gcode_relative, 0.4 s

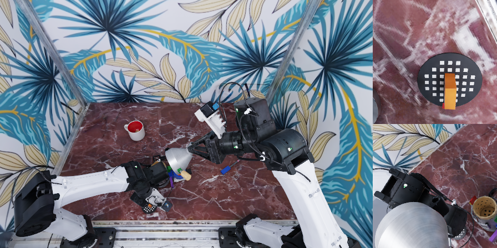R 169 -92 425, 18 85 -50, 77 -44 -47, 22. L 138 78 77, 4 -3 -100, -85 52 -5, 29. Camera -109 -65 883, 62 -1 -78, 0 -100 1

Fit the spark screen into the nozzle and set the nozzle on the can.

T1 G91 G1 X0.0 Y0.0 Z0.0 A0.0 B0.0 C0.0 S7.0
T2 G91 G1 X-0.3 Y0.4 Z-0.6 A0.0 B0.2 C0.2 S30.2
